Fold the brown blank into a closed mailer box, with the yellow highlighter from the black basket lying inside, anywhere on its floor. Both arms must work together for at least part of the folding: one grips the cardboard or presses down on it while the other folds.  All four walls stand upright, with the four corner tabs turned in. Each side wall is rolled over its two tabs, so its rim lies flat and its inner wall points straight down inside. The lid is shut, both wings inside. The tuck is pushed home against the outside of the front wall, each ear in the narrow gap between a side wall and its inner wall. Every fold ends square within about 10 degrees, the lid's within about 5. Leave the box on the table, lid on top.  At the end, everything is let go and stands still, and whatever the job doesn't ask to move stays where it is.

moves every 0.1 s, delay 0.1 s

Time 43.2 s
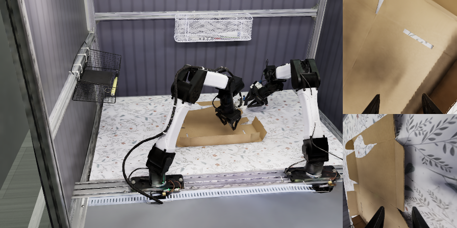C530 R593712637431571516572569506036 L565716583516598515560502420053

R493505498499498502500 L514525508502496498500
R496504499 L510525503501497499500
R498502499 L507524501
L507521501
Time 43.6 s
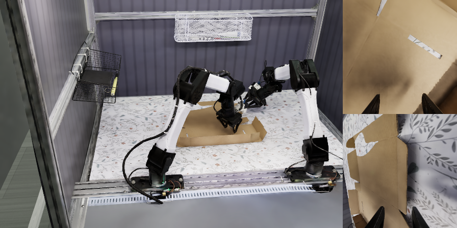C530 R591714636429569514571571506036 L566721585516597516562502422053

L507518501500499499500
L507517501
L506517499499499500500
L505516499
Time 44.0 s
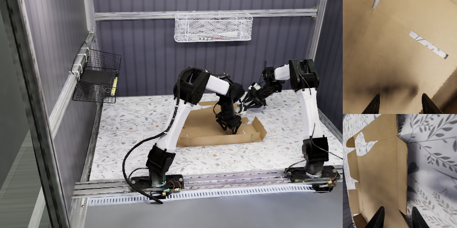C530 R590714636429569514570571506036 L566724584515598515563502422053

L505516499
L504516498499499501500
L504515498
L505513499
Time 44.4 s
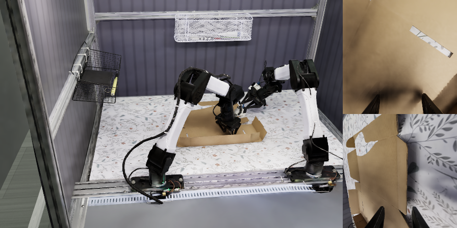C530 R590714636429569514570571506037 L565726584514598514563502422053

L505511500
L505511500
L505511500
L505510500
L505510500
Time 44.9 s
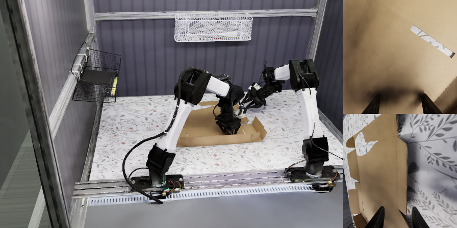C530 R590714636429569514570571506037 L565726583514598514563502422053

L505510500
L505510500
L504510500
L504509500
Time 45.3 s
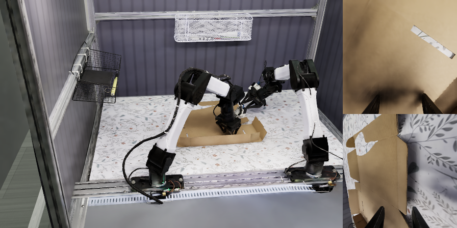C530 R590714636429569514570571506037 L565726583514598514564502423053

L504509500
L504509500
L504510500
L505509500
R502507507 L499510496498500501500
R502514514501498500500 L494510493497500503500
R497520514 L494510493497500503500
R492526508 L494510493497500503500
R486522501 L494510493497500503500
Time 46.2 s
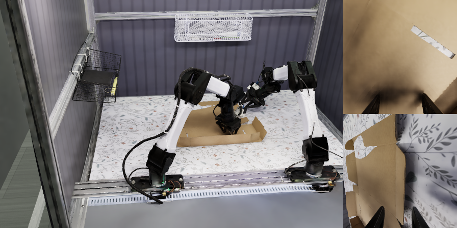C530 R590716640429569514571570509037 L565726583514598514564503423053

R482515503 L494510493497500503500
R478509503500500501495 L494510493497500503500
R478508502500500501495 L494510493497500503500
R484508503499501500486 L494510493497500503500
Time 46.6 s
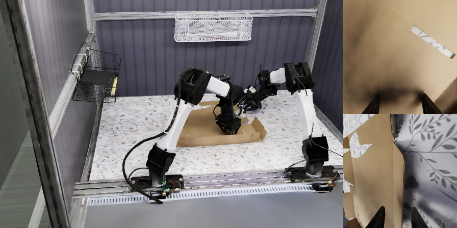C530 R586720639429569512570571509034 L565726583514598514564503423053

R491507504500501500489 L494510493497500503500
R494506504500502500484 L494510493497500503500
R495506504500502499489 L494511493497500503500
R495506503500501499494 L494510493497500503500
